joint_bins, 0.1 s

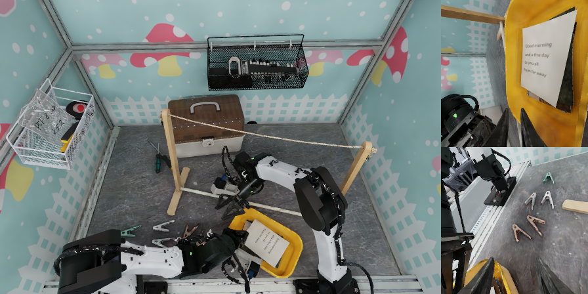R joints 34 121 85 -59 -63 -71, 231 28 117, -53 72 -45, 84 38 -38, 54. L joints -76 84 29 23 -21 69, 152 -46 108, 54 -68 -49, -42 29 -86, 17. Camera -112 34 930, 61 -1 -79, -1 -100 0

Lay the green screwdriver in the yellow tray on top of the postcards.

119 97 106 131 144 137 149 133 117 126 120 132 114 48
